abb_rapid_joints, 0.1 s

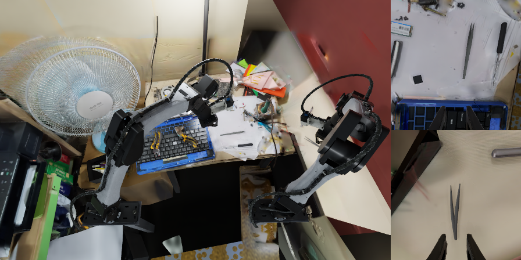R joints -38 109 76 -58 0 -88, 269 -521 41, -1 0 -100, 76 -65 -1, 25. L joints -45 127 109 -51 16 26, 334 -86 90, 5 -44 -90, -96 -27 8, 25. Camera -122 -22 888, 47 1 -88, -1 -100 -2
T_ROB_R: MoveAbsJ [-38.1,108.8,75.9,-57.6,0.4,-87.7], vmax, fine, tool0;
T_ROB_R: g_MoveTo 24.9;
T_ROB_L: MoveAbsJ [-44.7,127.0,109.3,-51.2,16.2,25.7], vmax, fine, tool0;
T_ROB_L: g_MoveTo 24.6;

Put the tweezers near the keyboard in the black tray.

T_ROB_R: MoveAbsJ [-38.1,108.4,75.8,-57.5,0.4,-87.7], vmax, fine, tool0;
T_ROB_R: g_MoveTo 24.1;
T_ROB_L: MoveAbsJ [-47.1,131.7,113.4,-49.3,16.5,28.8], vmax, fine, tool0;
T_ROB_L: g_MoveTo 23.3;
